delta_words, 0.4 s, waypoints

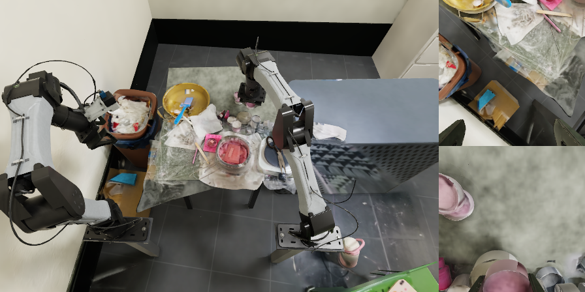R 127 750 653, 6 98 17, 97 -1 -26, 37. L -341 607 421, 40 87 28, 59 -1 -80, 84. Camera 821, 0 86 52, 100 0 0

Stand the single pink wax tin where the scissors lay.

R left 91 up 81 near 70 tipaway 4 ccw 15 tipleft 2 close 6 L right 0 tipaway 0 open 1
